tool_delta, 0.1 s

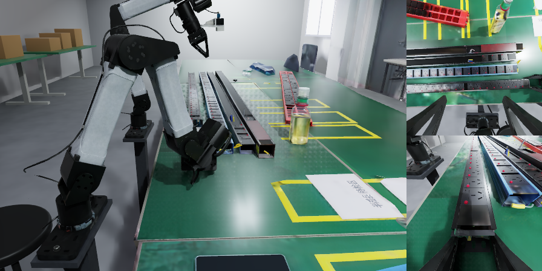R -16 393 846, -6 46 89, 100 2 6, 56. L 11 93 1182, 46 89 1, -1 1 -100, 95. Camera 407, 0 34 94, 100 0 0

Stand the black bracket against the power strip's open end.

R497498497500500500509 L500500500
